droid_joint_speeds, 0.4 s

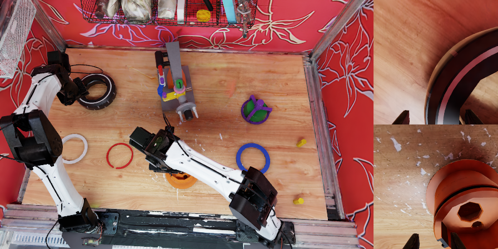R joints 61 116 100 -72 -1 62, 192 38 93, 1 1 -100, -2 -100 -1, 32. L joints 13 128 104 -53 -6 -23, 466 434 48, 20 16 -97, 60 -80 0, 52. Camera 24 -38 890, 38 2 -93, 5 -100 -1

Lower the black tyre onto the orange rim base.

[0.00, 0.00, 0.00, 0.00, 0.00, 0.00, 0.66, 0.00, 0.00, 0.01, -0.01, 0.00, 0.00, 0.43]
